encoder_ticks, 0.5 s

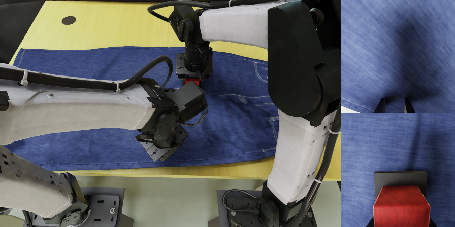R joints 28 114 83 -46 9 27, 386 -56 52, 26 -3 -96, -1 -100 3, 43. L joints -54 88 47 -43 0 -94, 151 16 30, 7 -8 -99, 63 -77 11, 21. Camera -55 3 558, 52 1 -86, 2 -100 0
2362,3350,2996,1520,2153,2354,43,1428,3055,2588,1556,2049,980,21

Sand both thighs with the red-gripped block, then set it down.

2317,3517,3183,1487,2143,2301,0,1428,3060,2574,1555,2049,979,20
